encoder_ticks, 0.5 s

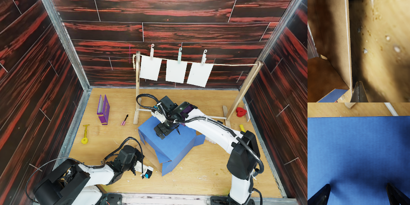R joints 48 111 100 -59 1 0, 315 11 159, 23 24 -94, 70 -71 0, 91. L joints -36 76 9 26 3 92, 223 122 22, 56 -50 -66, -51 43 -75, 0. Camera -101 53 893, 63 2 -78, 3 -100 0
2589,3307,3185,1371,2056,2050,91,1634,2910,2149,2339,2083,3095,0

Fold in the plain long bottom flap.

2587,3327,3177,1321,2052,2051,91,1613,2962,2278,2265,2057,3085,1
